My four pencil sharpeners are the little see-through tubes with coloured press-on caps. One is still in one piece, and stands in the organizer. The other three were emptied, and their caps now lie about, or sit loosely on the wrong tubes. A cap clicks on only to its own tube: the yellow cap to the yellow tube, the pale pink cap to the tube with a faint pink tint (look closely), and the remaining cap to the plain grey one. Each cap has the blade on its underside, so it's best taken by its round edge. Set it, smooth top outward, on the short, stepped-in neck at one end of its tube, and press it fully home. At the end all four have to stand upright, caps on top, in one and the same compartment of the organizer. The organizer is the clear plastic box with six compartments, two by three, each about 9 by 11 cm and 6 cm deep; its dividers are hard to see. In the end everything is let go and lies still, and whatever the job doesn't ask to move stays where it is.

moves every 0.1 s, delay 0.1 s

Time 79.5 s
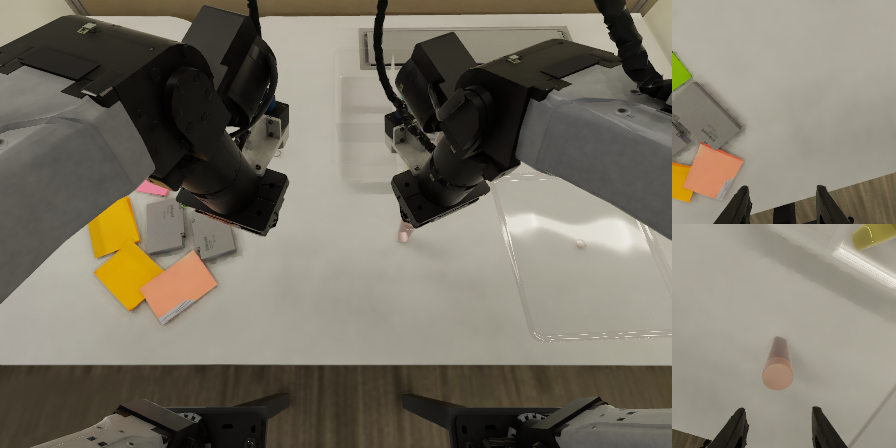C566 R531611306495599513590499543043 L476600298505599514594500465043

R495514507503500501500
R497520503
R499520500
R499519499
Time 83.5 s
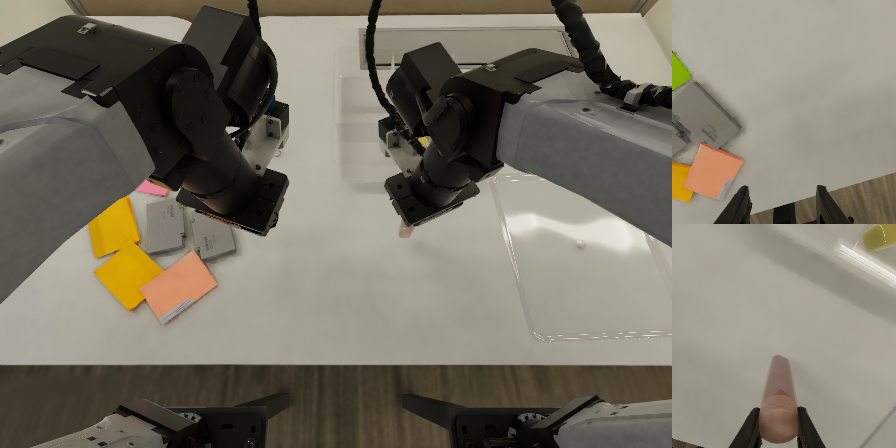C566 R530615307496599511590499543025 L476600298505599514594500465043

R500487504503501501490
R500487504503501501490
R500487504504501501490
R500487504504500501490
R500488504503500501490
R500488503503500501490
R500488503503500501490
R500487504504500501490
R500487504503501501490
R500488504503501501490
R500488504503500501490
R500488504504500501490
R503479498501500500490
R506470493498500499490
R508452497
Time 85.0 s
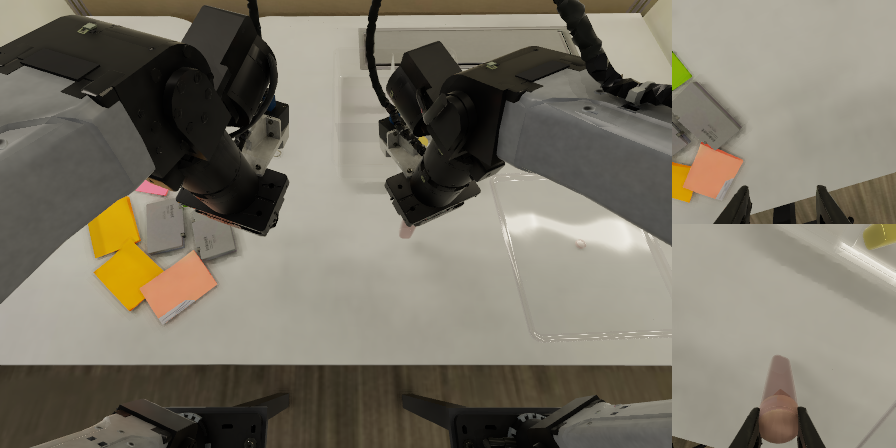C566 R530613306496600509590499543025 L476600298505599514594500465043

R508440501499501500490
R516443520500503500490
R525454535500505500490
R536479546498508499490
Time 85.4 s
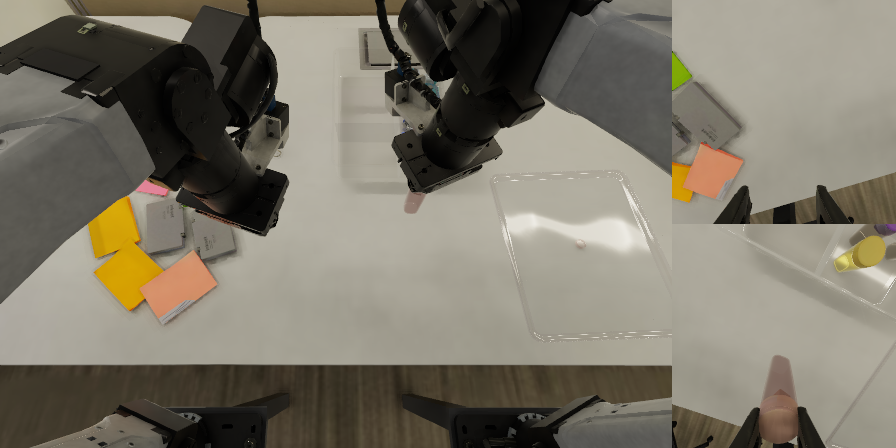C566 R531594314494599514591500541025 L476600298505599514594500465043

R539497549497509499490
R538504547497509499490
R536503547498509499490
R530500542499507500490
